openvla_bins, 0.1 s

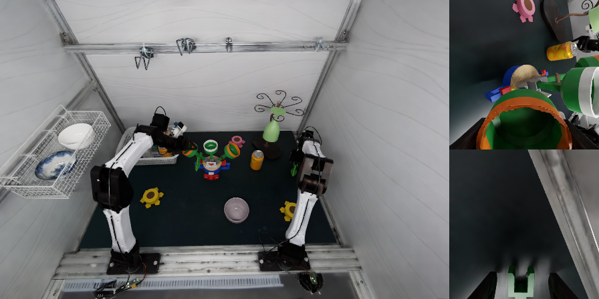R 420 78 1067, 12 43 90, 91 32 -27, 53. L -171 -1 892, 68 27 68, 73 -19 -65, 75. Camera 882, 0 -65 -76

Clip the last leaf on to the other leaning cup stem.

128 128 128 128 128 128 155 128 128 128 128 128 128 98
